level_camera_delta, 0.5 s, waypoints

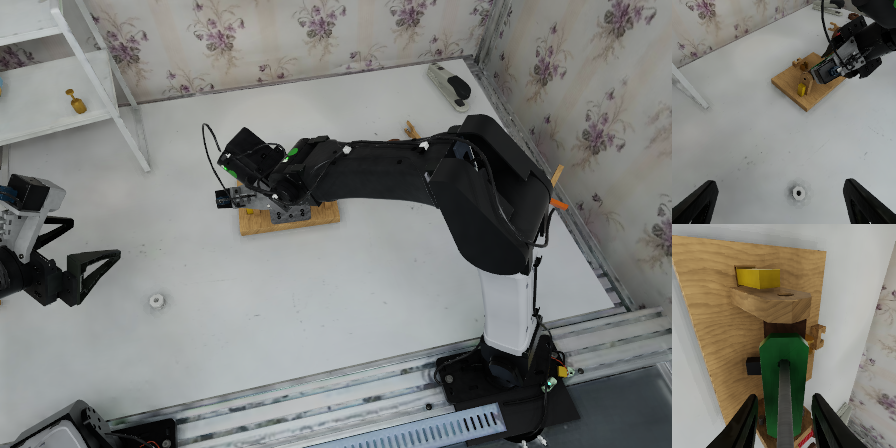R -84 623 469, -9 78 61, -12 -62 77, 41. L -336 506 295, 46 53 71, 84 0 -54, 92. Camera 712, 0 84 54, 100 0 0

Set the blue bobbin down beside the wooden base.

R538461481497511507528 L464524496494464498474
